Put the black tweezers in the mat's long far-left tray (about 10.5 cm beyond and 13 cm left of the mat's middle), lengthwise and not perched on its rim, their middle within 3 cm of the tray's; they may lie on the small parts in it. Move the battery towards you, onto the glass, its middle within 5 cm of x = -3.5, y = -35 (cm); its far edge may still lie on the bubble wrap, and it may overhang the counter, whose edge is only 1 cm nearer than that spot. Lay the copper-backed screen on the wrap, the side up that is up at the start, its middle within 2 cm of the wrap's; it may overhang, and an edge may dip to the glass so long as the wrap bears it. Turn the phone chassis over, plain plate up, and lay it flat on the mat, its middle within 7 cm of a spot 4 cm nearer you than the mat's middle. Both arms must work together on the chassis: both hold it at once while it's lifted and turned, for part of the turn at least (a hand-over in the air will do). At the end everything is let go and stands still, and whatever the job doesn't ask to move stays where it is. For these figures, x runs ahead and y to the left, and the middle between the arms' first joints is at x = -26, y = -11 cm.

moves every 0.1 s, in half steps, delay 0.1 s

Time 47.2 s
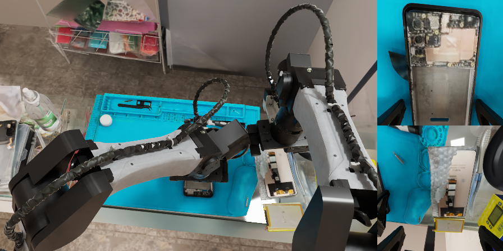C562 R551663320500600496600500510092 L507687320496596528600505499089

L502506500
L502506500
L500506498
L500506498
L498506498
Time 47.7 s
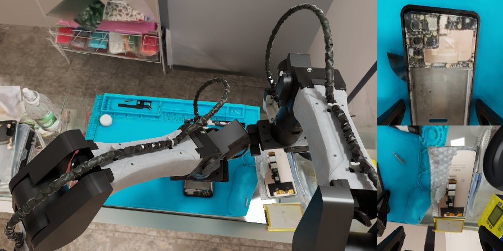C562 R551663320500600496600500510092 L508687320497596528600504499088

L497506496
L497506496
L497506496500502500468
L497506496498502502468
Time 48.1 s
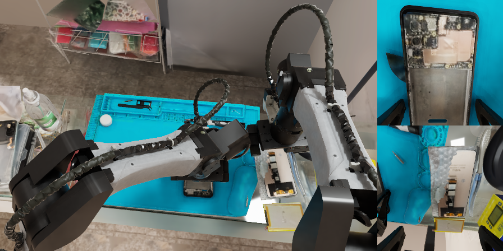C562 R551663320500600496600500510092 L508687320497596529600503499081

L495504497498500502484
L493504495496500503486
L495504495496500503486
L495504497498500502486
R496498501501502506500 L495492497
R490496504502502512500 L495480497
R477486508505508530500 L495452497498500498490
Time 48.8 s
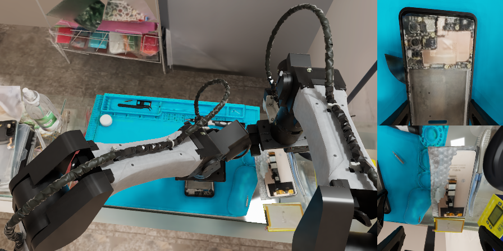C562 R551663320500600496600501510092 L509687320498596529600503499071

R462478513508512547500 L494422499497502494490
R446464517511516565500 L495400505495504470490
R435454523515518577500 L502378514496506444490
R427444527518520584500 L506366523499506421490
